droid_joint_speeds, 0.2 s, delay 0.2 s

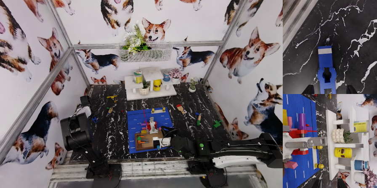R joints 80 55 33 -12 48 -52, 164 -53 203, 82 44 -37, 42 -1 91, 18. L joints 20 98 58 -21 -4 -13, 370 447 66, 42 23 -88, 54 -84 4, 40. Camera -145 74 863, 66 -1 -75, -3 -100 -2

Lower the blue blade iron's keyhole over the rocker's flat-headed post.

[0.00, 0.00, 0.00, 0.00, 0.00, 0.00, 0.80, 0.00, 0.00, 0.00, 0.00, 0.00, 0.00, 0.55]
